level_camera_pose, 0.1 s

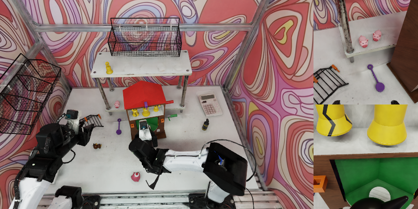R -65 710 409, -16 32 93, 99 0 17, 40. L -310 616 382, 23 42 88, 97 0 -25, 43. Camera 873, 0 78 63, 100 1 0
R484678352484532593599500517040 L423654346523542588597500475043

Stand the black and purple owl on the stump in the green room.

R487677352488532594599500513029 L423654346523542588597500475044
